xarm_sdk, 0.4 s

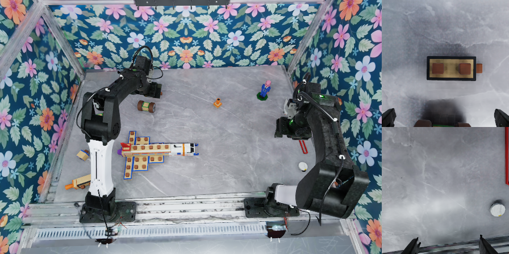R 227 -361 172, 14 -2 -99, -17 -99 0, 61. L 533 187 72, 44 -5 -89, -19 -98 -3, 96. Camera -148 10 877, 51 -2 -86, -3 -100 1
right.set_servo_cartesian([227.2, -361.3, 172.0, -179.7, -7.9, -9.7])
right.set_gripper_position(543)
left.set_servo_cartesian([533.2, 186.7, 71.6, -177.9, -26.5, -11.6])
left.set_gripper_position(848)

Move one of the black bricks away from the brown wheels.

right.set_servo_cartesian([227.0, -361.1, 171.7, -179.7, -8.0, -9.7])
right.set_gripper_position(544)
left.set_servo_cartesian([551.1, 174.1, 62.2, -179.4, -29.7, -10.3])
left.set_gripper_position(850)
